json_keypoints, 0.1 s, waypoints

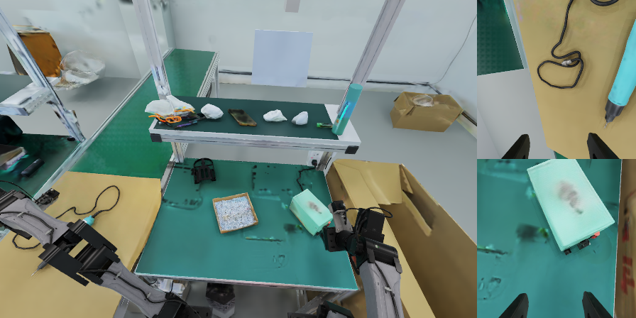R 247 -254 166, 59 11 -80, 17 -99 -1, 50. L 199 753 181, 19 53 -82, -22 -79 -57, 55. Camera -94 55 858, 69 2 -72, 6 -100 3
{"right": {"points": [175.5, -267.4, 261.2, 240.9, -219.9, 165.9, 252.7, -288.5, 165.3]}, "left": {"points": [176.2, 689.2, 280.0, 190.7, 723.9, 160.1, 207.5, 782.9, 202.4]}}

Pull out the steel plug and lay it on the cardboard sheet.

{"right": {"points": [175.5, -267.0, 261.7, 241.3, -219.9, 166.4, 252.9, -288.7, 166.0]}, "left": {"points": [174.0, 682.0, 300.5, 190.7, 721.3, 182.3, 206.5, 778.9, 227.3]}}
